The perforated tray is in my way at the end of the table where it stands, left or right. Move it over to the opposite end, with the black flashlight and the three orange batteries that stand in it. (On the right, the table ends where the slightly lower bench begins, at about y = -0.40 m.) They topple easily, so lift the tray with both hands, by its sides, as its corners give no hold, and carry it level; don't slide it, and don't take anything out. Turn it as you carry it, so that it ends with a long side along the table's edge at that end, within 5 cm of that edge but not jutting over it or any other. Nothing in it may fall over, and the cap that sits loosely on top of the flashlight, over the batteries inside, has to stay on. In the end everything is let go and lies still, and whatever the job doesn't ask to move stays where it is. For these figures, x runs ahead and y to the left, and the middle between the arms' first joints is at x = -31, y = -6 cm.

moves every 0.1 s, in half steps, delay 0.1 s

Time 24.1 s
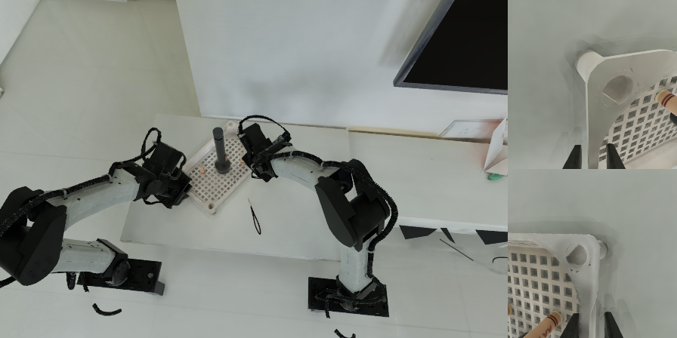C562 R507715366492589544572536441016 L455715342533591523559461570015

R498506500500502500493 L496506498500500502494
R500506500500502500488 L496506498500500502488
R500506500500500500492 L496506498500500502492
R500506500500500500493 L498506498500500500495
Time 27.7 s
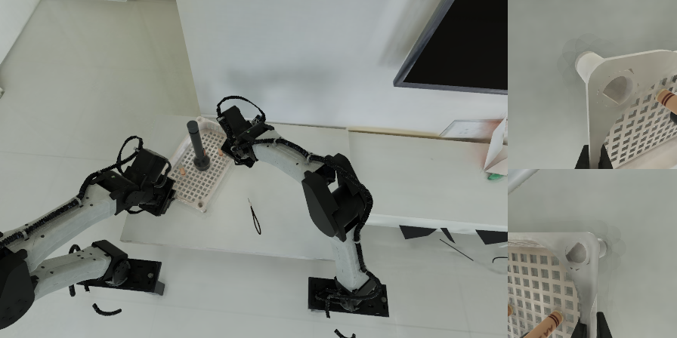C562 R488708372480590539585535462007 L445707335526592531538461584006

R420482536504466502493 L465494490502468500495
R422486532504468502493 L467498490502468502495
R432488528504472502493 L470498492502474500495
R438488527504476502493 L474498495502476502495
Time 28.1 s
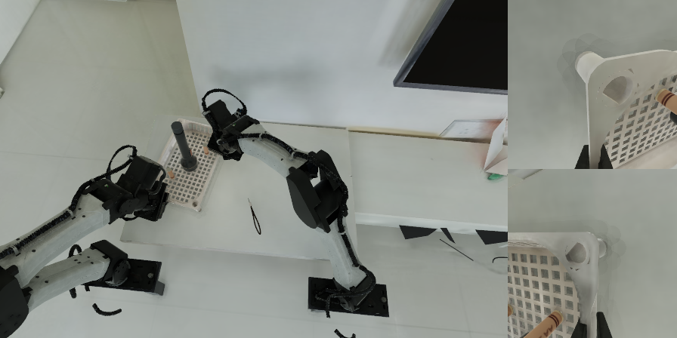C562 R477709376474590535590535476007 L440709333520592535524461589006

R457484522504482502493 L482494499502482502495
R465486518504486502493 L486496501502486502495
R469486518504488502493 L488496501504488502495
R467486518504486502493 L486498501504488502495
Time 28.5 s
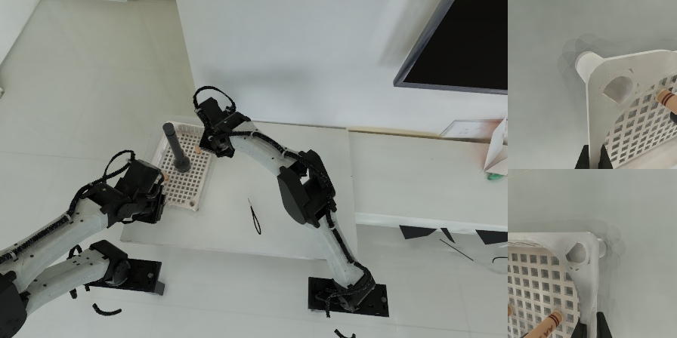C562 R471711378472590532592535482007 L438710332518592535517462591006

R469486518506488504493 L486496503504488502495
R477482519506490504493 L488494507504490502495
R479482519506492504493 L492494508506492502495
R477482521508490504493 L490496507506492502495
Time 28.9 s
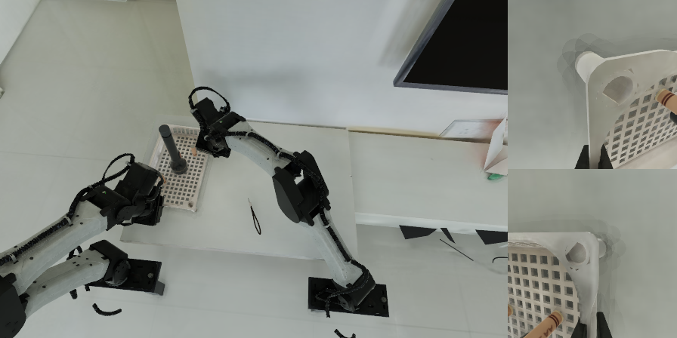C562 R468712378471591531592535485007 L437711331516592535514463592006

R479484519508492504493 L490498507506492502495
R483484517506494504493 L491496510506494502495
R487482519508494504493 L493496512506496502495
R489480519508494504493 L493494512506496502495
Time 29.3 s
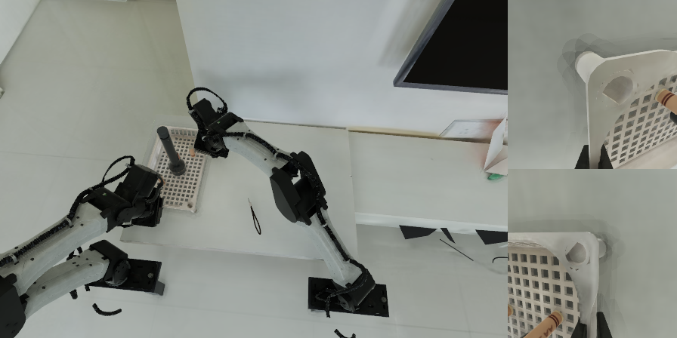C562 R467714378470591530593535487007 L436713330516592535512463592006

R489478519508496504493 L495490512506496502495
R489476519508496504493 L495490512506496502495
R489478517506496504493 L495490512506496502495
R489476517506496504493 L495490512506496502495
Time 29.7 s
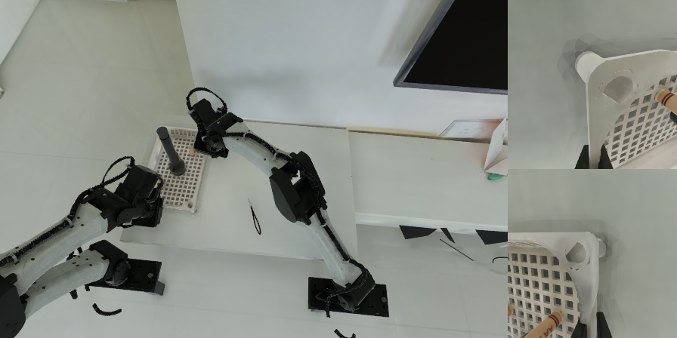C562 R466714379470590530593535487007 L436713331516592536511462592006

R493478516506496504493 L495490510506498502495
R497482512 L498492508
R498486508 L498492504
R496486504 L498494504
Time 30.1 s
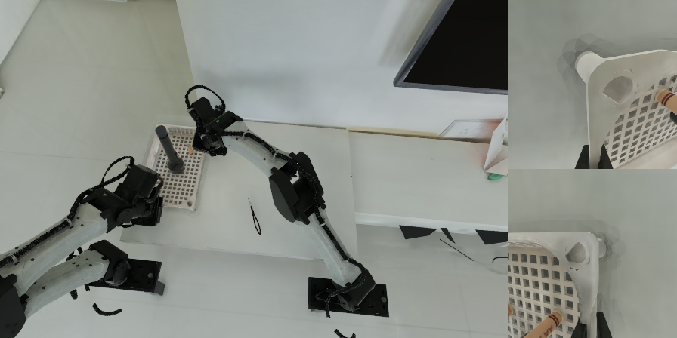C562 R465712380469590532593536489007 L436712332515591538511460591006

R496490502 L500494502
R500496500
hold
hold
R498496498
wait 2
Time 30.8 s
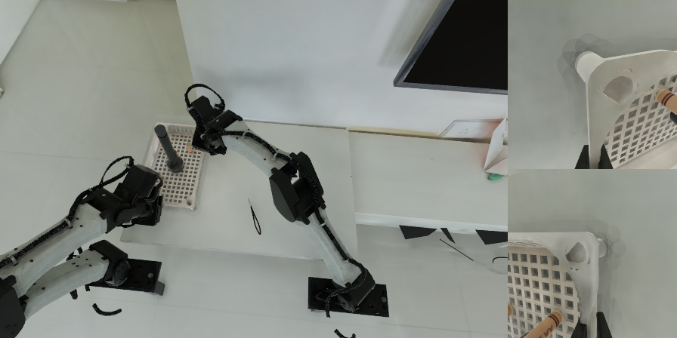C562 R465712380469589532593536490007 L435712332514591539510460591006

hold
hold
hold
hold
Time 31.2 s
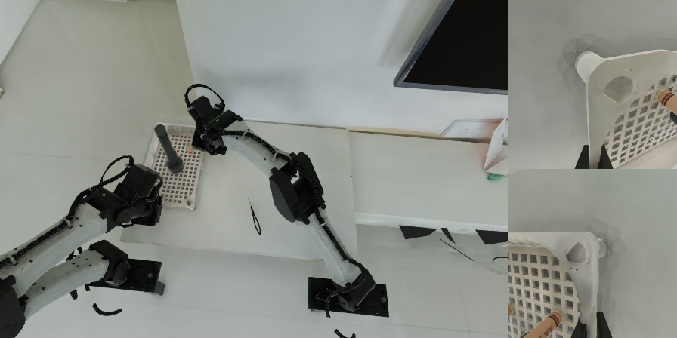C562 R465712380468589532593536490007 L435712332514591538510460591006

R502504500 L500504500
R504508502500502500493 L500510500498500500495
R504516502 L500514500
R506520500498504498493 L500518498
R506526500 L500522498
R506530500496504498493 L498526496496500502495
R508536500496506498493 L496532494
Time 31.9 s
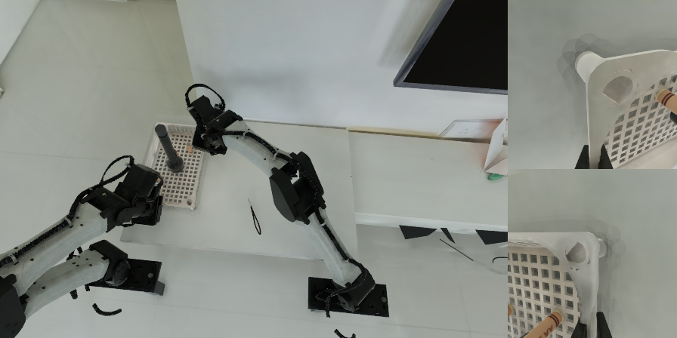C562 R465712381468589532593536490007 L436712332514591538511460591006

R508542498496506498493 L496534492
R508548498494508498493 L495536490
R508548498494508498493 L493540486
R510546499494508498493 L493538486494498502495
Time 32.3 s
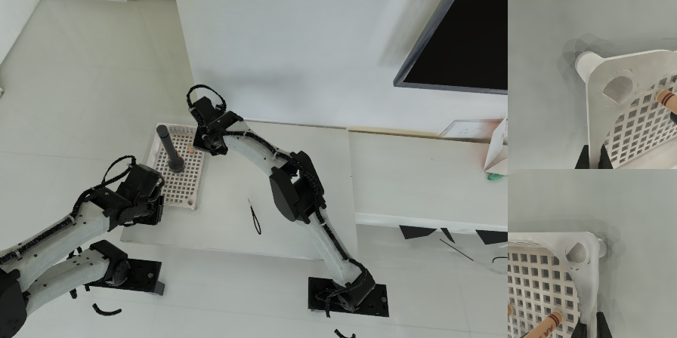C562 R466713381468589532593536490007 L436713333514591539511460591006

R510550497492510498493 L491538483492498502495
R510548497492510498493 L491536483492498502495
R510546495492510496493 L491534481492498502495
R510546495492510496493 L491532481492498502495
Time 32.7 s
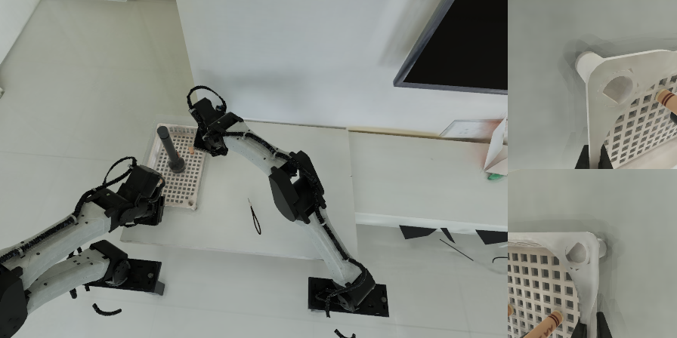C562 R466714381469589532593536490007 L436715333514591538511460591006

R510544495492510496493 L491530481492498502495
R510542495492510498514 L491530481492498502514
R510542495492510498500 L491528481492498502500
R508540494492510498506 L491526481492498502507
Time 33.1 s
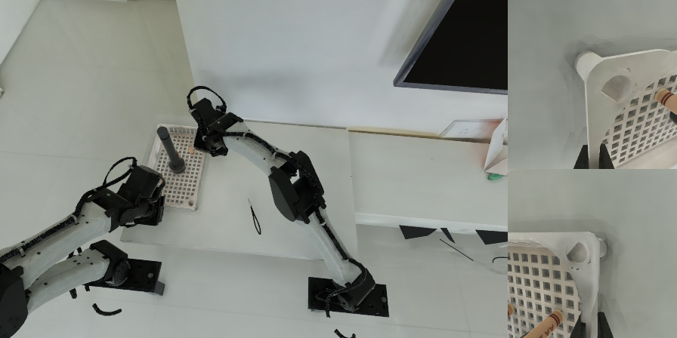C562 R465714382468589533592537490019 L436716332514591538511460591018

R513542491490510495495 L493520484494498502500
R511534489492506496507 L498506494498500500507
R505522488494500496509 L498500494498500500509
R500508492498496496517 L500496494498500500517
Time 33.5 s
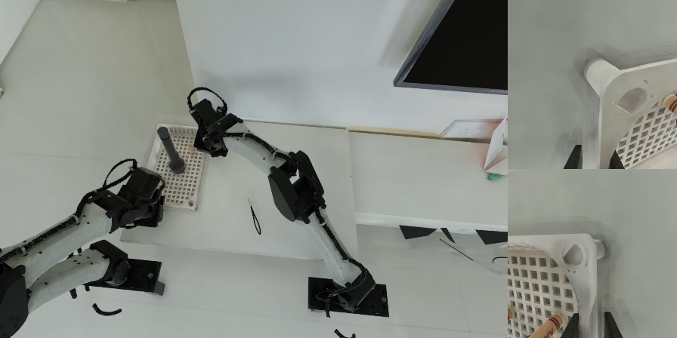C562 R466716381469589532592537487024 L435717332514592537511461591024

R496494496500494498512 L500492496500500500512
R498486496500494498506 L500484496500500498507
R498476496502492500500 L500478494
R502470496502492500500 L500474492
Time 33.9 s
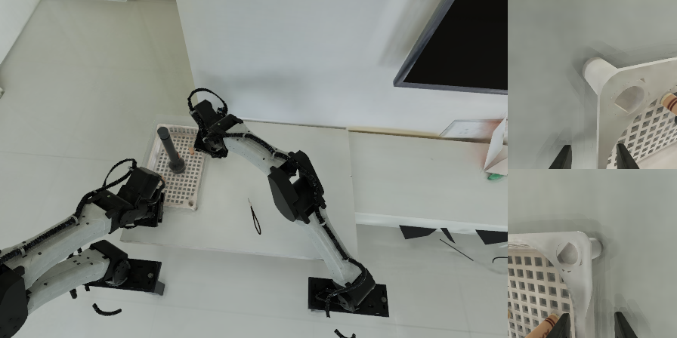C562 R466716381469589532592537487035 L435716332514591539510460591036

R504464496502494498500 L501472490
R508458496502494498500 L501472486
R510450495502494498500 L499470484
R510442497504494498500 L497470482
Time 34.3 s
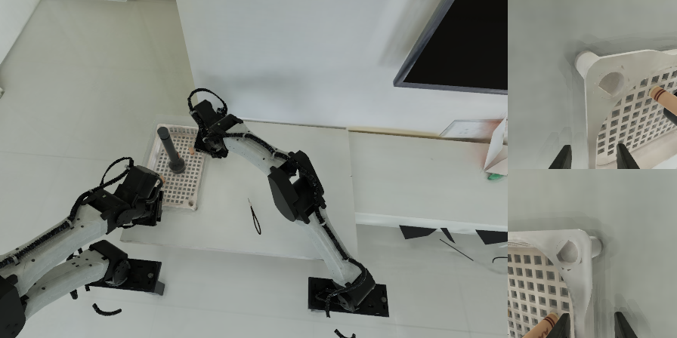C562 R466717380469590531592536488035 L435712332515591540510459591036

R512432497504494500500 L499468482
R516420499506496500500 L497466476496504502500
R520408499506496502500 L497462474496508502500
R526388501508496502500 L496452468496512502500
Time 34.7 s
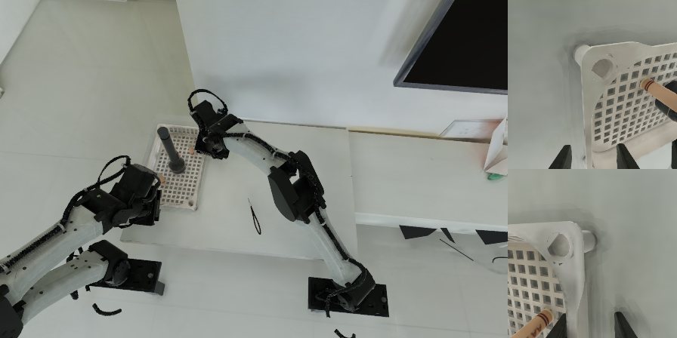C562 R467716379470591530593535488035 L435707331515590540510458590036

R532376502508496504500 L498446462496516504500
R538368500508496502500 L499438454496520504500
R542366498506496502500 L497438448494524504500
R538374496506496502500 L495446450492522506500
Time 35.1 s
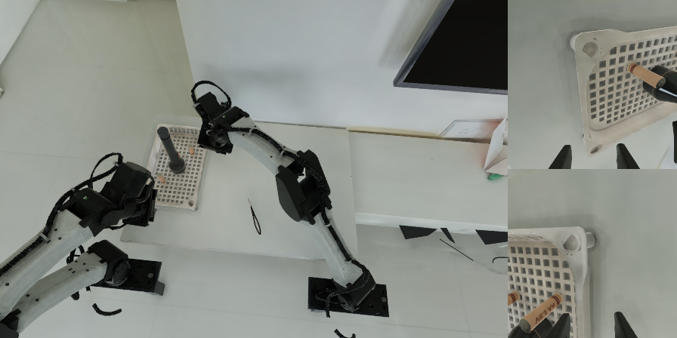C562 R471706380469590531593536488035 L435697328518589541514456589036

R536388494506496500500 L495456452490522505500
R529412490 L498476458490518503500
R521430489 L498490466490514501500
R517440491 L502498472490512499500
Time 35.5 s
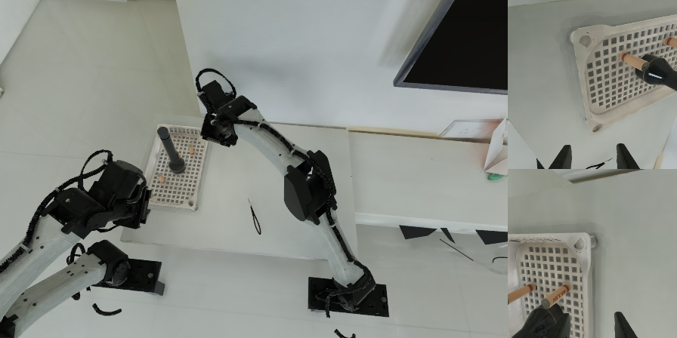C562 R474699380469590531593536488035 L434692324518590540520457588036

R514440493504496502500 L505496478492510500500
R512440497506496502500 L507494482494508498500
R510442499506496504500 L507494484494508498500
R506456500506498502500 L507494486496506498500
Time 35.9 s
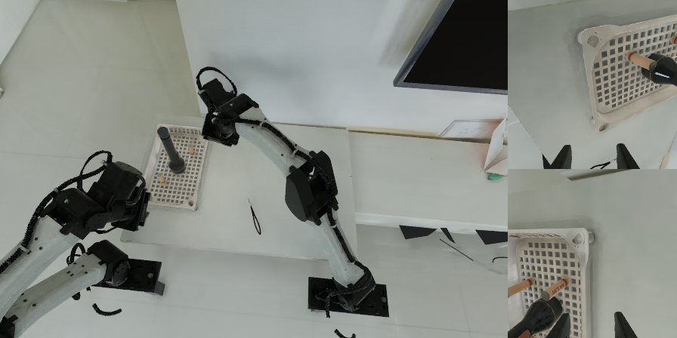C562 R475694379469590531593536490035 L434692323518591538521458588036

R502480500 L507496490498506498500
R500506498 L504498494
R500518498
R500520498
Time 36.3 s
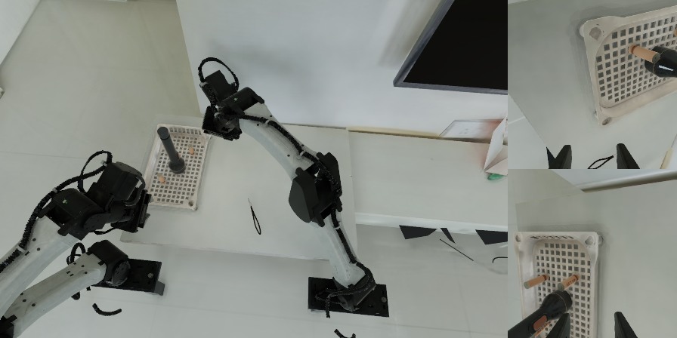C562 R475689379467589533592537491035 L434691322520591537523459588036

R500520500
R498518500
R498518500
R498518500
R498518500
R498516500
R498516500
R498516500
R498516500
R498514500
R498512500
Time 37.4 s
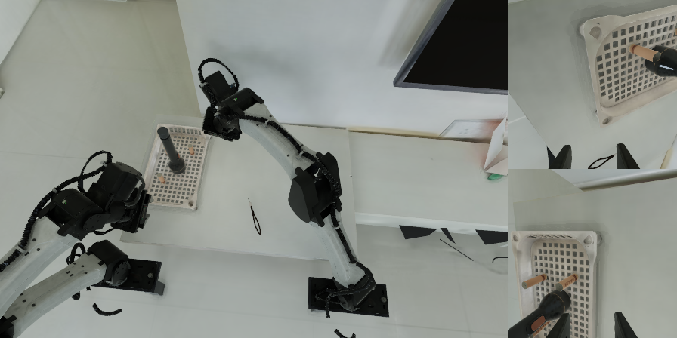C562 R475690379468589532593537491035 L435691322520591537523459588036

R500506500
hold
hold
hold
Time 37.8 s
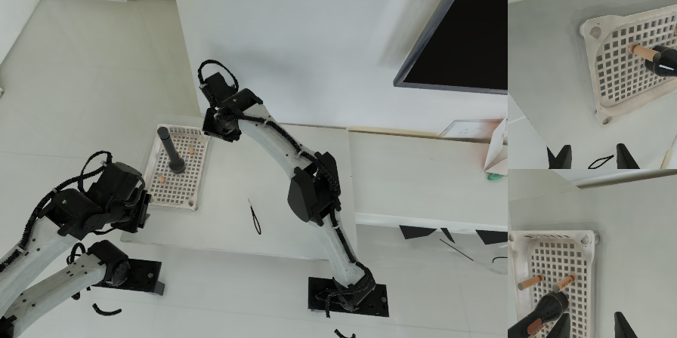C562 R476691379468589532593536490035 L435691322520591537523459588036

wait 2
R498496502
R498494502
R498494502
R498496502
R498496502
R498496502
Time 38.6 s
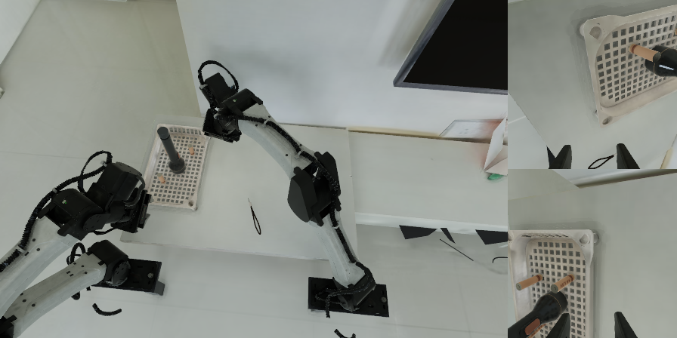C562 R476692379468589532593536490035 L435691322520591537523459588036

R500496502
hold
hold
hold
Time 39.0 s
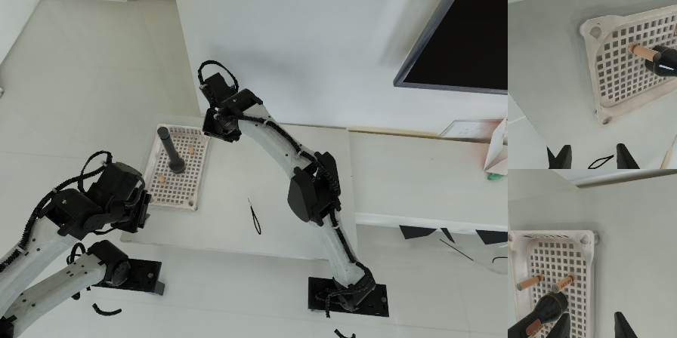C562 R475692379468589532593536490035 L435691322520591537523459588036

hold
hold
hold
hold
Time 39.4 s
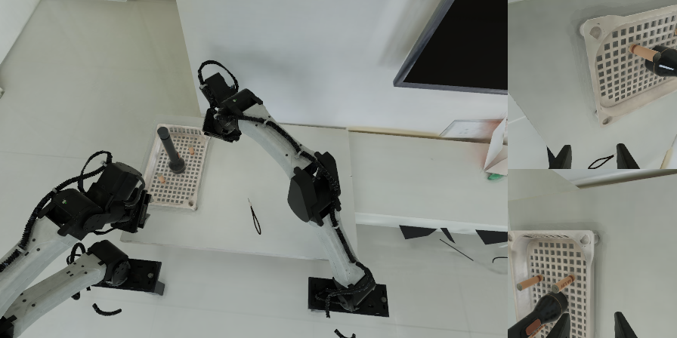C562 R475692379468589532593536490035 L435691322520591537523459588036

done
